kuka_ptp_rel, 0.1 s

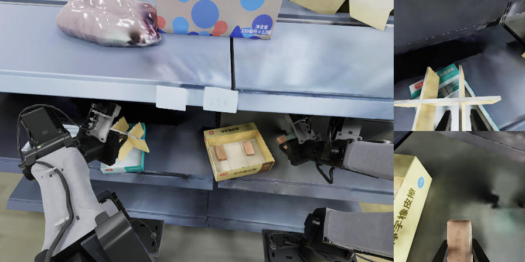R joints -13 70 20 -1 -25 -31, 285 -217 40, 64 30 -71, 44 -90 2, 25. L joints 43 40 21 -35 48 48, 213 266 115, 79 -27 -55, -34 -94 -4, 24. Camera -125 41 574, 64 3 -77, 8 -100 2

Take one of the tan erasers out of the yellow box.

R: PTP_REL {A1 0.09, A2 0.30, A3 -0.36, A4 0.46, A5 0.27, A6 -0.04}
R: GRIP(15.2)
L: GRIP(23.3)
